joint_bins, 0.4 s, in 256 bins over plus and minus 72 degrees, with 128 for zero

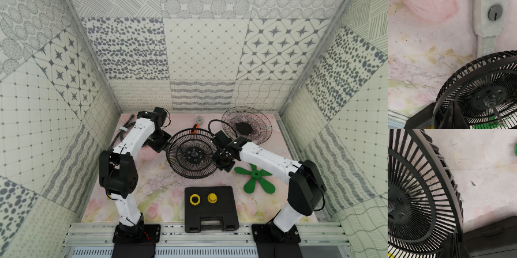R joints 40 97 75 -53 -3 78, 276 -62 108, 15 20 -97, -59 -76 -25, 4. L joints -13 106 95 -75 6 -64, 351 206 143, 3 -14 -99, 77 -63 11, 0. Camera -109 61 875, 63 -1 -78, 0 -100 1

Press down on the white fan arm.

128 128 128 128 128 128 0 135 144 148 124 131 134 0
